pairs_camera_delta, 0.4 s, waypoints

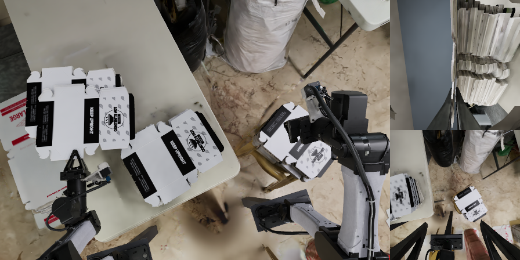R 302 -27 744, -11 -26 96, 96 -27 4, 92. L -397 79 883, -12 -96 24, -3 25 97, 4. Camera 1028, -1 -22 -97

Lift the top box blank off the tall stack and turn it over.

R: position x=+0 y=+0 z=+0 rotation rx=+0.1 ry=+0.0 rz=+0.0 | L: position x=+1 y=+2 z=+0 rotation rx=-0.3 ry=+0.2 rz=+0.1 grip=-4
